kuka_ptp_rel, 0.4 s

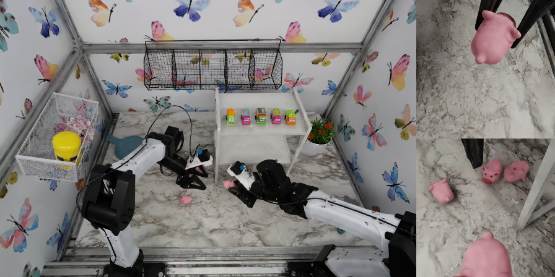R joints 43 73 41 -7 -12 -8, 244 -28 151, 41 68 -61, 84 -54 -3, 24. L joints -19 102 76 -61 54 72, 269 76 154, -23 -77 -59, -97 13 21, 49. Camera -126 68 872, 63 -1 -77, -1 -100 1

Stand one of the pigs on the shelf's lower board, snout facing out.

R: PTP_REL {A1 3.13, A2 1.20, A3 1.53, A4 -0.58, A5 10.12, A6 6.30}
R: GRIP(19.1)
L: PTP_REL {A1 1.63, A2 0.35, A3 3.51, A4 -1.64, A5 -8.06, A6 -12.92}
L: GRIP(49.4)
